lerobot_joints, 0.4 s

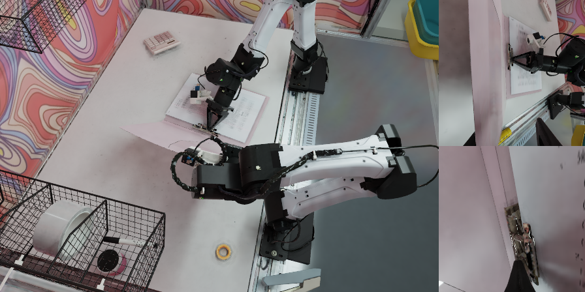R joints 47 108 45 19 -16 75, 267 46 23, 27 69 -67, -26 -61 -75, 0. L joints 17 49 44 -70 49 10, 176 224 184, 38 -68 -63, -15 -72 68, 49. Camera 101 560 810, 13 -49 -86, -97 -25 0
{"right_j1.pos": 46.5, "right_j2.pos": 108.2, "right_j3.pos": 45.4, "right_j4.pos": 18.7, "right_j5.pos": -16.1, "right_j6.pos": 75.4, "right_grip.pos": 0, "left_j1.pos": 17.1, "left_j2.pos": 49.2, "left_j3.pos": 43.5, "left_j4.pos": -69.7, "left_j5.pos": 49.4, "left_j6.pos": 10.0, "left_grip.pos": 51}

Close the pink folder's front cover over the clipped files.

{"right_j1.pos": 46.4, "right_j2.pos": 108.2, "right_j3.pos": 45.3, "right_j4.pos": 17.6, "right_j5.pos": -16.4, "right_j6.pos": 75.4, "right_grip.pos": 0, "left_j1.pos": -16.1, "left_j2.pos": 41.7, "left_j3.pos": 48.3, "left_j4.pos": -50.6, "left_j5.pos": 31.7, "left_j6.pos": -34.4, "left_grip.pos": 52}
